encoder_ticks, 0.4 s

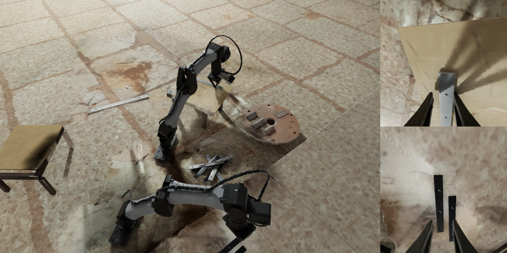R joints 4 135 147 -93 0 -50, 470 -194 188, 17 2 -99, 80 -58 13, 32. L joints 66 128 139 -94 1 80, 179 633 202, 7 11 -99, -24 -96 -13, 33. Camera 408 -583 1112, -21 66 -72, 95 31 0
2097,3580,3726,988,2043,1475,32,2803,3500,3627,983,2058,2964,33

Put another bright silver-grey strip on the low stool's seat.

2097,3580,3726,988,2043,1475,33,2762,3302,3420,1035,2052,2873,43
